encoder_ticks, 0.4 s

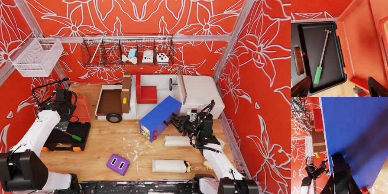R joints -2 61 28 9 -49 72, 303 -190 179, 62 73 -29, -20 -20 -96, 21. L joints 3 81 69 -53 -24 -72, 321 394 175, 35 43 -83, 93 -22 28, 92. Camera -127 -54 874, 65 1 -76, 0 -100 -1
2020,2747,2361,2147,1488,2865,21,2083,2972,2829,1442,1770,1226,92

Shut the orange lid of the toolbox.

2020,2747,2361,2147,1488,2865,0,2195,3070,3049,1329,2009,1175,92
